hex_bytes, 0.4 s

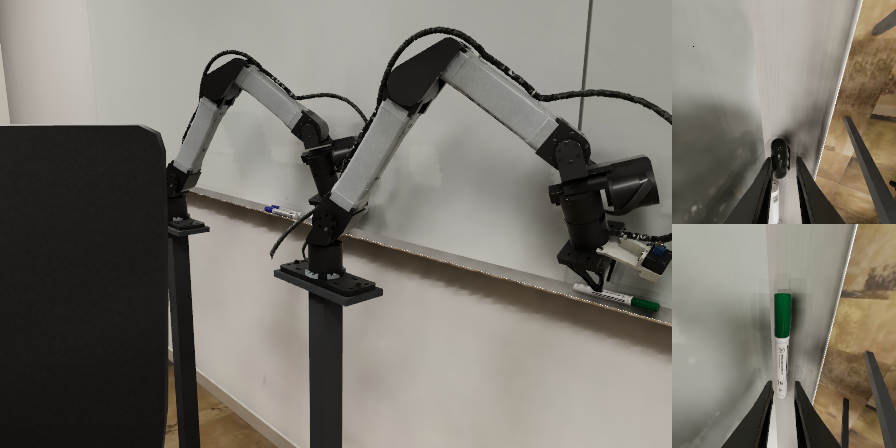R 428 294 890, 41 85 33, -65 52 -55, 23. L 12 312 1399, 29 93 22, -69 36 -63, 26. Camera 330, 0 22 98, 100 0 0

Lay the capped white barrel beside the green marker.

7FE7EC7DB8078107F8C1E7FC80A8457F77E27F7C05
